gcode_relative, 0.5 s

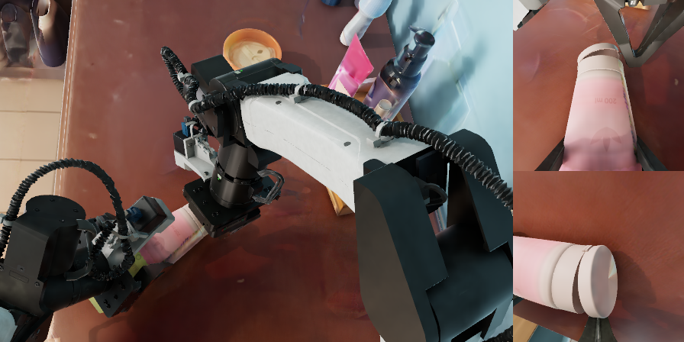R 284 -67 37, -18 8 -98, 50 -85 -16, 0. L 266 22 16, 46 -68 -57, -83 -56 0, 55. Camera 7 6 699, 48 -17 -86, -8 -99 15

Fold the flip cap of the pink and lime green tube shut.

T1 G91 G1 X22.0 Y-22.2 Z3.2 A0.2 B0.4 C-0.1 S0.0
T2 G91 G1 X0.4 Y0.8 Z-0.7 A0.0 B0.0 C0.0 S44.0
